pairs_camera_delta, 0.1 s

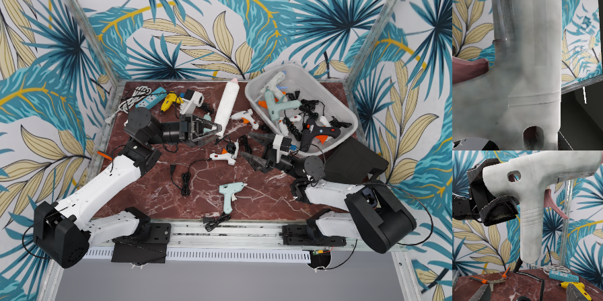R 66 -18 739, -89 -43 -13, 36 -85 39, 65. L -20 -52 640, 99 -4 -13, -13 -18 -97, 41. Camera 928, -2 -49 -87

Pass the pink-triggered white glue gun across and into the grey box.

L: position x=+1 y=+0 z=+0 rotation rx=-0.5 ry=-0.2 rz=+0.0 grip=-41
